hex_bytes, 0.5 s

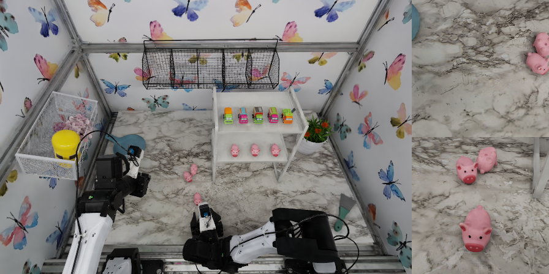R -6 811 303, -22 36 91, 97 -2 24, 55. L -213 670 376, 18 71 68, 97 -1 -25, 45. Camera 872, 0 77 63, 100 -1 0

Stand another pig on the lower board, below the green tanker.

73A782A6878E8028396008008008008008008007D8
